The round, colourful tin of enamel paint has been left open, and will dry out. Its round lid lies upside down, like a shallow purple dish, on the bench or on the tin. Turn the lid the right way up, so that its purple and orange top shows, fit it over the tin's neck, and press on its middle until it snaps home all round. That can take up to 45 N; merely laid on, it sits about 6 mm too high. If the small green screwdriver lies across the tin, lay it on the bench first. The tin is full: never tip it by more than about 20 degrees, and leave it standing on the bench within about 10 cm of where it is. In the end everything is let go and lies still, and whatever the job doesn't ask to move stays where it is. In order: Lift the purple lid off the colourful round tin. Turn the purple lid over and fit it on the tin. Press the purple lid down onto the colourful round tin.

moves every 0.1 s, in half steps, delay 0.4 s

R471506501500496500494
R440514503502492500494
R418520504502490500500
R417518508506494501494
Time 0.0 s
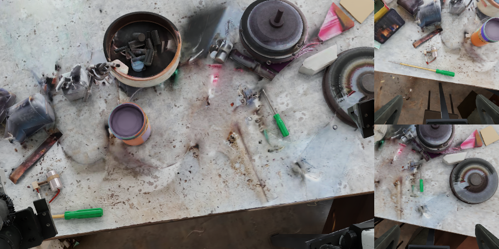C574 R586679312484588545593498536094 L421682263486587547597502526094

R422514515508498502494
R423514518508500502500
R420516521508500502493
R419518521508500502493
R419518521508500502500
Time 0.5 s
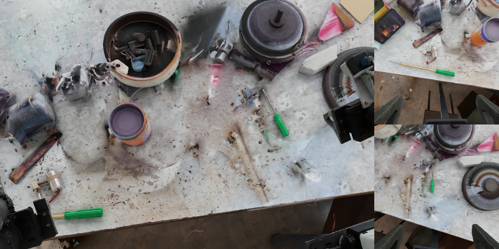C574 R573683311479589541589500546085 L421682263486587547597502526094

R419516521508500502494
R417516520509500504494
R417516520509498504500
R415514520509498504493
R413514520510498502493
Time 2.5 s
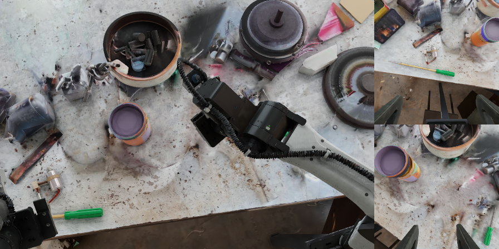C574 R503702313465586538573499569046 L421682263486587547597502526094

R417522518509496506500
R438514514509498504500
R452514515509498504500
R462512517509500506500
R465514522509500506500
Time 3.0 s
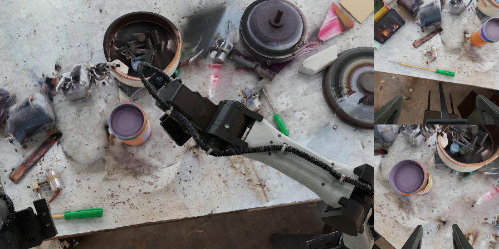C574 R486708315462585537568499573038 L421682263486587547597502526094

R465516522507502505500
R470516519507502503500
R472510517507502503500
R474504517507500505500
R474502517509500506500
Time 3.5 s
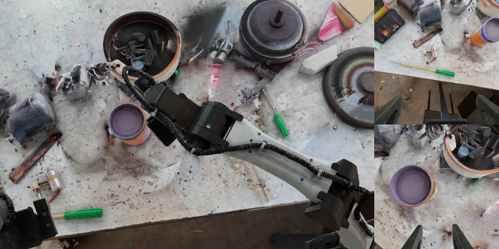C574 R480714317461584537567499574038 L421682263486587547597502526094

R475504515509500506500
R475506515507500503500
R479508512506500501500
R484508511
R486500509506500501500
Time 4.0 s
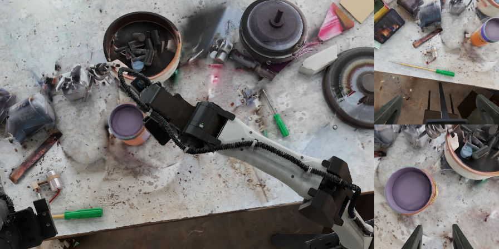C574 R478717318461584537567499574038 L421682263486587547597502526094

R486492509507500503500
R488490510507500503500
R486490509507500503500
R488492508507500503500
R488492508507500503500
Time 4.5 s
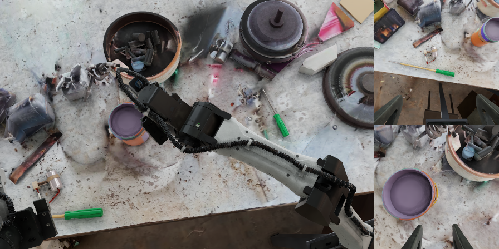C574 R476719318461584537567499574038 L421682263486587547597502526094

R488492508506500501500
R491494506506500501500
R491494506506500501500
R493494507
R493494507
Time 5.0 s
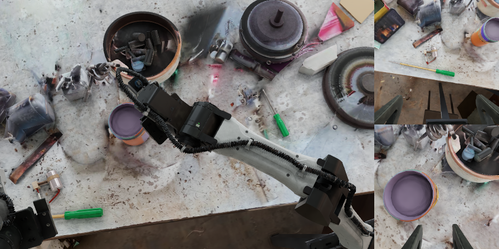C574 R476719319460584537567499574038 L421682263486587547597502526094

R491496506
R493496507
R493494507
R493496507
R491496506
R491494506
R491496506
R491494506
R493494507
R493496507
R491496506
R491496506
R476508518
R462522529
R454534536
R461546535
R477546526
R486542520
R493538515
R491536517
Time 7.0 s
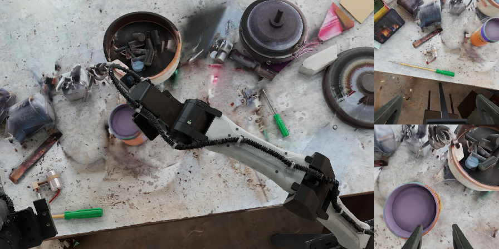C574 R469723323458582539567500574038 L421682263486587547597502526094

R491526517
R491518517
R493514515504500499463
R493514513504500499463
R495512513504500499486
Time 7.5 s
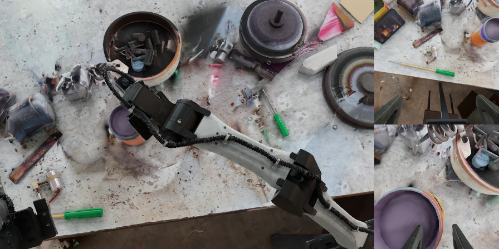C574 R467729324459583538567500574038 L421682263486587547597502526094

R495510513
R495510513
R495510513
R495510513
R495510513
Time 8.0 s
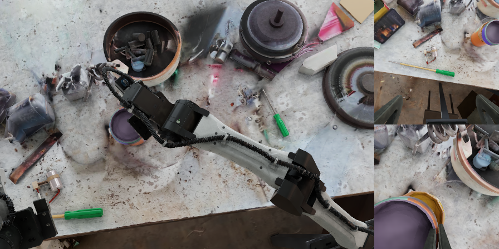C574 R467729324459583538567499574004 L421682263486587547597502526094

R495510513
R495510513
R505482507 L515500509498498487500
R516454501 L529500520499498475500
R521440496 L536498523498496469500
R530422494501502515497 L553496529500496459500
R538406493498502530497 L568492530499494451500
R536396495495504546497 L575492531499494445500
R512378511498506565497 L579492532497494440500
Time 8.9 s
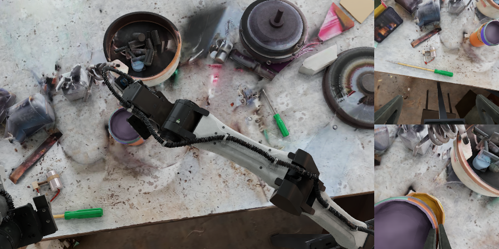C574 R467729324459583538567499574004 L422683265489588546596498527094

R493382515498506573497 L582494530496492438500
R488402508496504573497 L584492531496492436500
R485412503496504573497 L584488531496492436500
R485410503496502573497 L583486533497494434500
R485400505496502575497 L583484533497494434500
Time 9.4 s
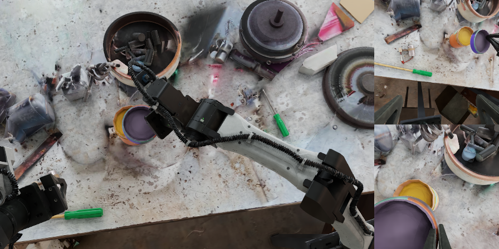C574 R476722323451580536569510571004 L431683273511588545592474530094

R486392508497502577497 L583482535497494434500
R491388506499502577497 L583482536497494434500
R493390505499502577497 L580482540497494434500
R493390503499502577497 L577486546497494434500
R495388503499502577497 L574490549497494434500
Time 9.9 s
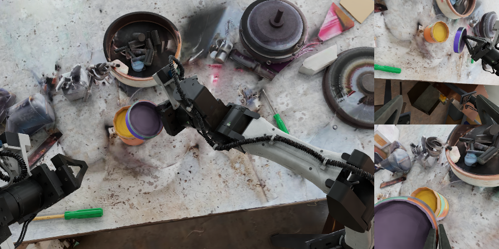C574 R479719324429562534565539565004 L444683280540580545574443535094

R500384502499502577497 L572488551499494435500
R504380501501502578497 L572486551498494436500
R506378499503500576497 L570482550500494437500
R508380500503500576497 L570476550502494435500
R511386498503500576497 L568468550504494436500
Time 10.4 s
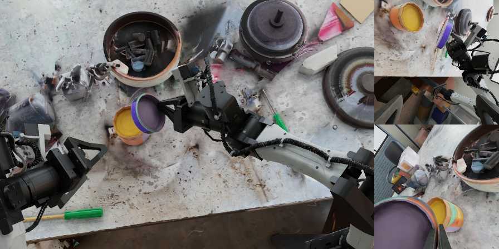C574 R480716325415540535553562558004 L455682287560566545552425540094

R515400499500502573497 L568456546508494436500
R517420497499500569497 L572442547514496440500
R518438500496502564497 L574434547517496442500
R518450500498500551497 L554430537519500457500
R516454499501500535497 L546434534519500467500
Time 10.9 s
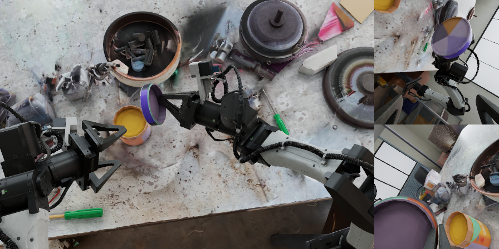C574 R482706326408508538529579554004 L466688296576545546520416550094

R514458501504502523497 L539436530521502478500
R514466501503502517497 L540454524516502483500
R512476502502504511497 L535466517512504488500
R511482504502504509497 L525482517508502491500
R511484504502504509497 L519494520505500495500
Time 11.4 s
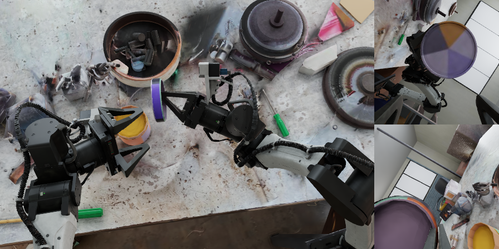C574 R484700325409485538507586551004 L477686305582523552493413550094

R511484504502504509497 L519504520
R509486504503504507497 L519508520
R509488504503504507497 L517506520
R509488504503504507497 L517504520
R509488504503504507497 L517502520
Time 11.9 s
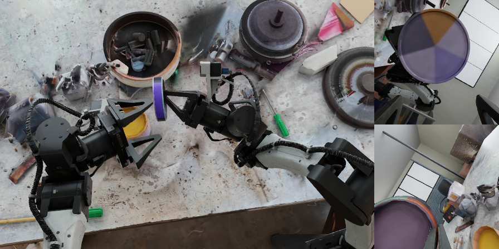C574 R484698325409482537504586551004 L483681308585515551488412545094

R509490504501504506497 L511498516
R509490504501504506497 L508494514506500501500
R509490504501504504497 L504490511506500499500
R509490504501504504497 L504490509508500500500
R509490504501504504497 L504490509508500500500
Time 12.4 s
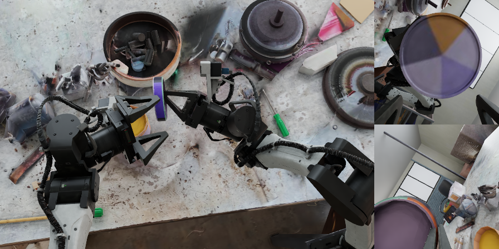C574 R484698325409481537503586551004 L486683309585516551488412547094

R509490504501504504497 L504490509506500501500
R509490504501504504497 L505492507
R509490504501504504497 L505492507
R509490504503504505497 L505492507
R508488502503502505497 L505492507
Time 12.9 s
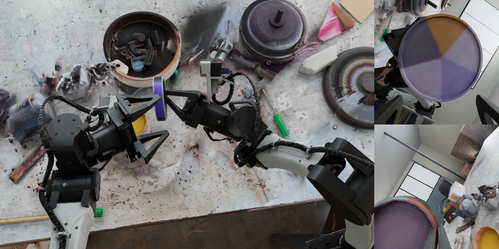C574 R484698325409481537503586551004 L486683310585515551488412546094

R506488501 L505492507
R504490501 L505492507
R504490501 L503492507
R504492501 L501490504
R504492501 L499490504
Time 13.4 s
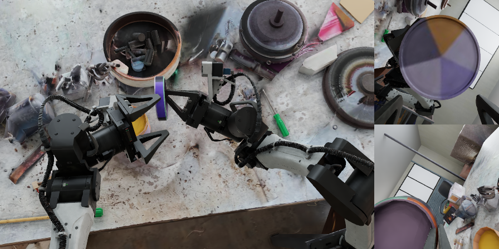C574 R485698325410480538503586551004 L486683310584515551488412546094

R504492501 L500492502
R504492501 L500492502
R504492501 L500492502
R502492500 L500492502
R502494500 L500492502
R500494500 L500492502
R500494500 L500492502
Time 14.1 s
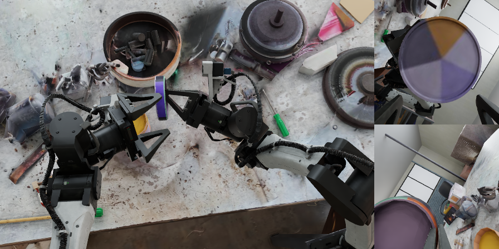C574 R485697325410480539503586552004 L486683311585515551488412546094

R500496500 L500494502
R500496500 L500496502
R500496498
R500496498
hold
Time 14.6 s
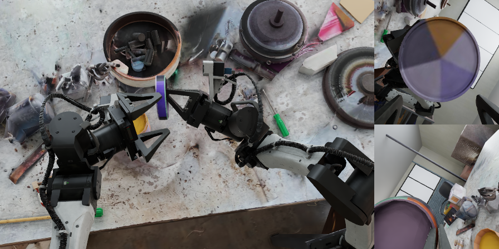C574 R485697325410479539503586552004 L486682311585515551488412546094

R500496500
R500496500
R500496500 L500506510502504509500
R500496500 L500510518501506516500
R500496500 L500518522499506516500
R500496500 L500534518493506513500
R497496495 L498536508490504508500
R494496491 L494536509489502506500
R496496491 L494532509491500504500
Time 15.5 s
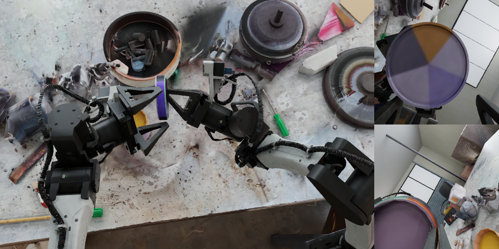C574 R485697326410479539503586552004 L486681314585516551492410542094

R495496493 L494526511491500502500
R496496491 L493526513493498503500
R494496489 L491528517493498503500
R492496486502494500497 L491530517493498503500
R491496484502494500497 L491530517493498503500
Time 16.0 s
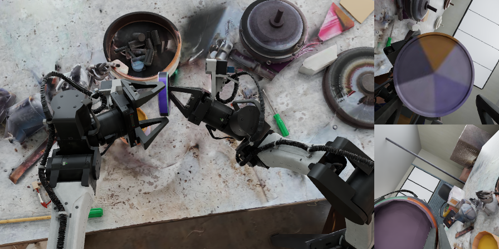C574 R486697327411479541504586551004 L487683317585520548497410543094

R487496481502492500497 L491530513493496503500
R486496479502490500497 L492530511493496503500
R486496477502490500497 L490530508493494503500
R486496477502490500497 L490530508493494503500
R486496477502490500497 L493526507493496503466
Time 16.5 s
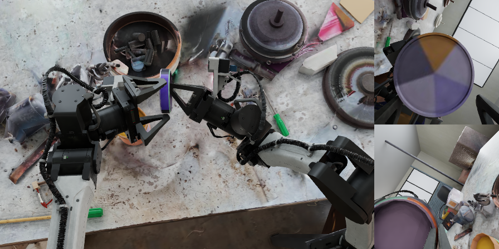C574 R487697329413479544505586551004 L487684318587519546498410543094

R486496479502490500497 L494520501494498501466
R484498477502490498497 L494516501496498501475
R484498477502490498497 L494514501496498501475
R484498477502490498497 L494514501496498501475
R484498478502490498497 L494514501
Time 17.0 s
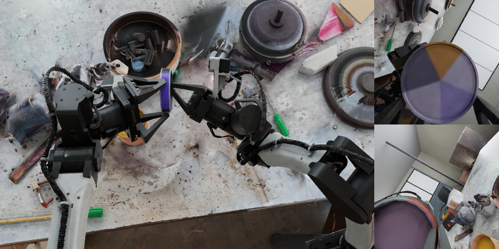C574 R488697329413479544505586551004 L487686320585521547498410544086

R484498477502490498497 L494514501
R486498479502490498497 L494514501
R486498479502490498497 L494514501
R484498478502490498497 L494514501
R484498478502490498497 L494514501
R486498479502490498497 L494514501
R486498479502490498497 L494514499
R486498479502490498497 L496514499
R486498479502490498497 L496512499
R486498479502490498497 L496512499
R486498479502490498497 L496512499
R486498479502490498497 L496512499
R487498481502490498497 L496512499
R487496481502490498497 L498510500
R489496482502492500497 L500510500
R489494484504492501497 L500510500
R491494484504492501497 L500508502
R491494484504492501497 L500508502
R491494484504492501497 L500508502
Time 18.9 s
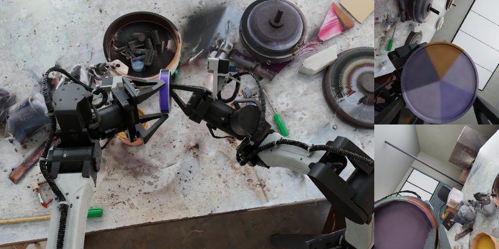C574 R487697329412480544505586550004 L486686320586522547498411545085

R491494484504492501497 L500508502
R491494484504492501497 L500508502
R491494484504492501497 L500508502
R491494484504492501497 L500508502500500500514
R492494486504492501497 L500508502500500502509
R492494486504494501497 L502508502500500502508
R501496504
R504494509 L502496502
R504494509 L502494502
R504494509 L502494502
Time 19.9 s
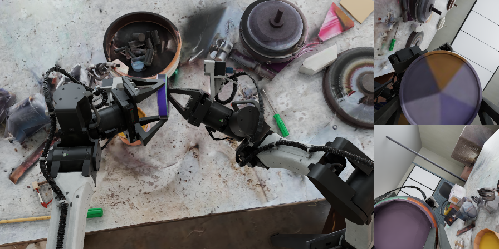C574 R485697326410480539502586551004 L486688319586523546498411546093

R504494509502506502497 L502494502
R504494509502506502497 L502494502
R504494509 L502494502
R504494509 L502494502
R504494509 L502494502
R504494509 L501494504500498498466
R504494509 L502494502500498498466
R504494509 L502494502500498498468
R504494509 L502494502500498498468
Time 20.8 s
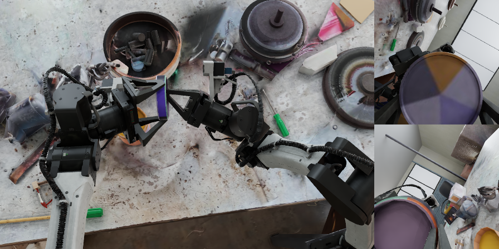C574 R485698326410480538502586551004 L486688319586523546499411546093

R504494509 L502494502500498498468
R504494509 L502494502
R504494509 L502494502
R504494509 L502494502
R505494507 L502494502
R505494507 L502494502
R503494507 L502494502
R503494505 L502494502
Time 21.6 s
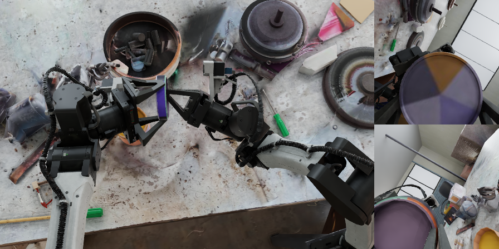C574 R485698326410480538503586551004 L486688319586522546499411545093

R503494505 L500494502
R503494505 L500494502
R503494505 L500494502
R503494505 L502494502
R503494505 L500494502
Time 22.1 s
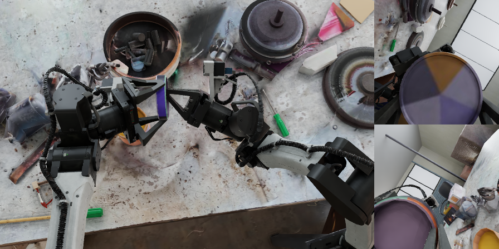C574 R485698326410480539503586552004 L486688319586522546499411545093

R501494504 L500494502
R501494504 L500494502
R502494502 L500496502
R502496502 L500496502
R502496502 L500496502
R502496502 L500496502
R502496502 L500496502
R502496502 L498496502
R502496502 L500496502
R502496502
R502496502
R502496502
R502496502
R502496500500500502527
R502496500500500502527
R502502502498500500518
R502516509495500495500 L504498491504506501490
R502516509495500495500 L504498491504506503490
R502516509495500495500 L504498491504506503490
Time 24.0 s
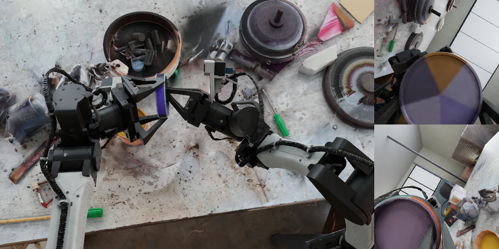C574 R485695325411476539500584554029 L486688321584522549496412547093

R502516509495500495500 L504498491504506503490
R502516509495500495500 L504498491504506503490
R528516512495502495500 L504498491504506503490
R552518514495502495500 L504498491504506503490
R581518514493510495500 L495508485509506516490
R602518512493518495500 L485516481515506529490
R608510511493530495500 L478520475519508540490
R604512510491540494500 L475516473522510545490
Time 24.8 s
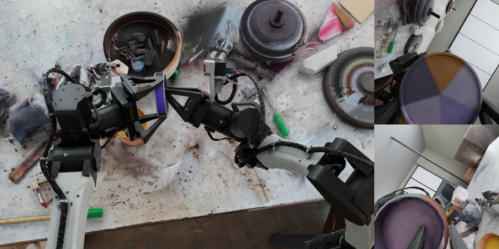C574 R486695325411475539500584554030 L486688321585522548497411546093

R601526516490548490500 L472516468523510549490
R600538522488554488500 L470518464523510549490
R600542522486556487540 L471516462523510549490
R597546517486558487540 L471506462525510550490
R572544516487544485540 L471496462529510550490
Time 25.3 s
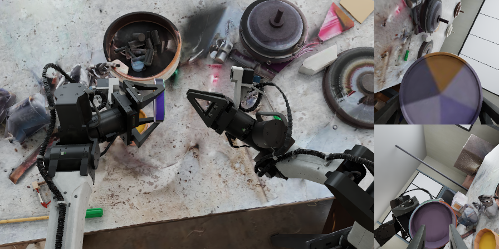C574 R502692322418471549504583555030 L483694318579537549519410538093

R551544520487532485525 L471490462531512551490
R534546523487520483515 L473494460529512550490
R525552519485514481500 L475506459525512550490
R522554514485510481500 L476518457523510549490
R520554514485510481500 L475520459523510549490
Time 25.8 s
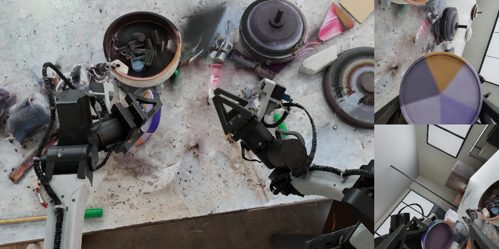C574 R513691322432469567514584553085 L478701315568554550546416529093

R520554512485508481500 L479516461523512549490
R518554512485508481500 L480508468527512550490
R518554512485508481500 L479504471529512550490
R518554512485508481500 L477504473531512549490
R518554512488508479500 L475500481533510549490
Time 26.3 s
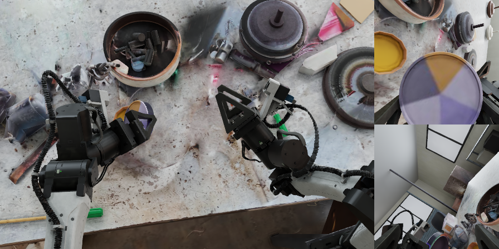C574 R514690323435469569515584552094 L471707309550567555574434515093

R518554512488508479500 L474498487535510550490
R518554512485508481500 L475498491537510550490
R516554511485508481500 L475498493537510550490
R516556511485508481500 L473502495537510550490
R516556511485506481500 L474504497539510550490
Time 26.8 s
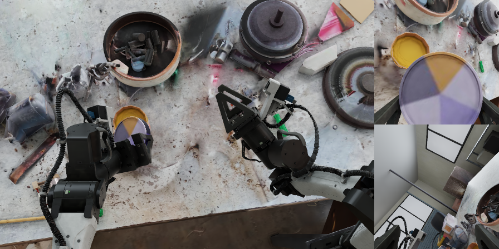C574 R514690323435469569515584552094 L467713302533575558590456505093

R516556511485506481500 L478512500536510544490
R516556511486506479500 L483514505534508535490
R516556511486506479500 L486508511531506527490
R516556511486506479500 L493488517529504516490
R516558511484506478500 L498480520527504507490
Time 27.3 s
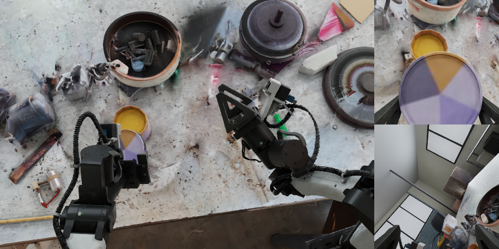C574 R514690323436468570515584553094 L462722297514575564599486495092

R516558511484506478500 L504478521524502503490
R516558511483506480500 L505486515520502500490
R516558511484506478500 L508492512516502499490
R516558511484506478500 L508496512515502499490
R516558511484506478500 L508498512513502498490
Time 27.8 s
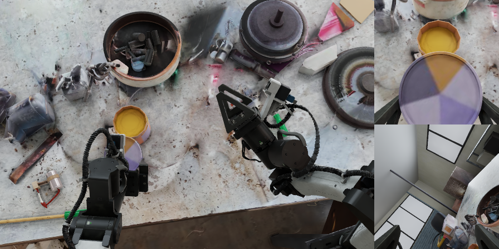C574 R514690323436468570515584553094 L459730296506572569600501491092

R516558511484506478500 L508502510513502498490
R516560511484506478500 L509508508511502498490
R512556512485506481500 L509508508509502498490
R503552515485504481500 L508502510509502498490
R503550517485504483500 L508496510509502498490
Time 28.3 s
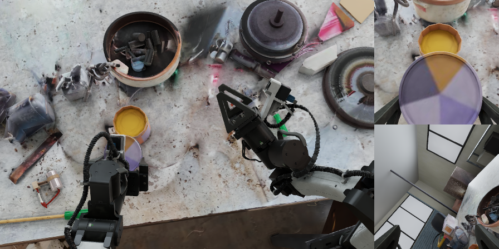C574 R515690323436468570516584553094 L459731297505569572600502491092

R503550517485504483500 L509494508509504498490
R503550517485504483500 L509496506507504497490
R503550517485504483500 L509496506507502497490
R503550517485504483500 L509498506507502497490
R503546515487504483500 L509496506507502497490
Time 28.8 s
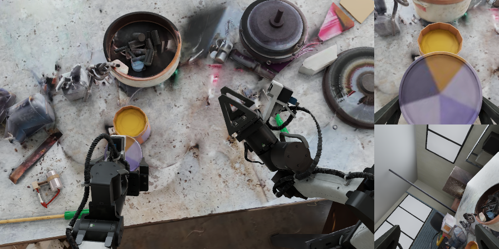C574 R516691322435469570517584552094 L459732297505568573600502491092

R502538511489504486500 L507496505507502497490
R499528506492502490500 L509498506507502497490
R499520504495502493500 L509498506507502497490
R499518504495502495500 L509498506507502497490
R499518504495502495500 L507498505507502497490
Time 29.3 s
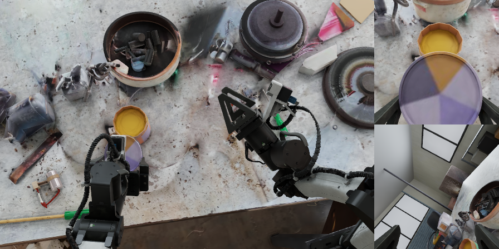C574 R516694324435474572520585549094 L459732297505568573600502491092

R499518504495502495500 L509498504507502497490
R499516504495502495500 L507498503505502497490
R500516502495500495500 L507496503505502497490
R498516502497500495500 L506496503
R498514502497500495500 L506496503
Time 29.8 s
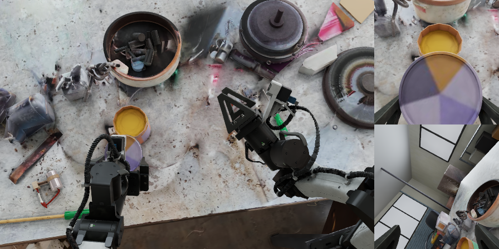C574 R516695324435476572522585548094 L459732297505568573600502491092

R498512502 L506496503
R498512502 L506496503
R498512502 L506496503
R498512502 L506496503
R498512502 L506496503
R498510502 L504496503
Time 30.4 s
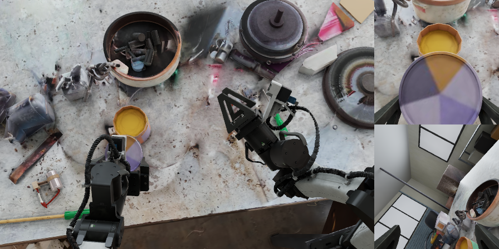C574 R516695324435476572522585548094 L459732297505567574600502491092

R500508502 L504498501
R500506500
R500506500
R500506502
R500504502
